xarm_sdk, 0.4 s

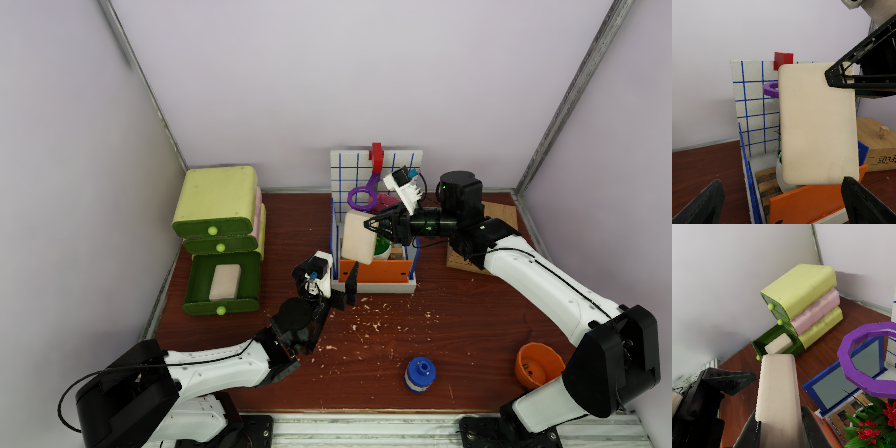R 352 -9 316, 26 92 -30, 83 -37 -42, 22. L 291 67 253, 94 -35 5, -35 -94 3, 83. Camera -117 54 883, 63 2 -78, 1 -100 -1
right.set_servo_cartesian([351.7, -9.2, 315.7, -125.4, -58.8, 15.5])
right.set_gripper_position(215)
left.set_servo_cartesian([291.0, 67.3, 252.6, 33.7, -86.7, 125.9])
left.set_gripper_position(801)

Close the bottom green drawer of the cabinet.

right.set_servo_cartesian([357.1, -54.9, 348.3, -134.3, -65.0, 23.0])
right.set_gripper_position(204)
left.set_servo_cartesian([290.0, 120.5, 203.7, 180.0, -82.0, -18.6])
left.set_gripper_position(735)
